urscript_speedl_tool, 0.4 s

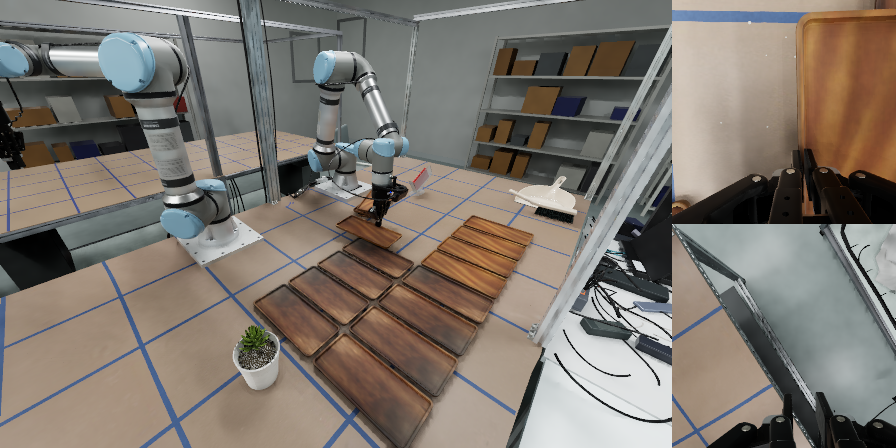R -967 243 790, -1 100 -1, -27 1 96, 22. L 170 530 932, 0 100 0, -65 0 -76, 6. Camera 592, 0 50 87, 100 0 0

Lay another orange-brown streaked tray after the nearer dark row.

speedl(in_tool([0.000, 0.000, 0.000, 0.00, 0.00, 0.00]), a=5) # right
rq_move(190) # right
speedl(in_tool([0.100, -0.067, 0.006, 0.00, 0.00, 0.06]), a=5) # left
rq_move(255) # left
